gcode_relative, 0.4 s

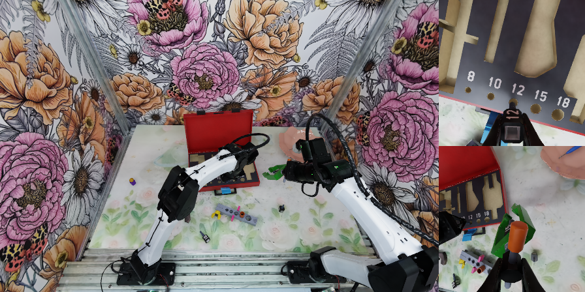R 292 -213 223, 53 20 -82, -4 -96 -27, 22. L 363 5 86, 30 13 -94, 36 -93 -2, 21. Camera -137 54 881, 65 -1 -76, -1 -100 1

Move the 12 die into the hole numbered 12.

T1 G91 G1 X0.0 Y0.0 Z0.0 A0.0 B0.0 C0.0 S10.6
T2 G91 G1 X0.3 Y-0.8 Z-5.4 A0.0 B0.0 C0.0 S0.0
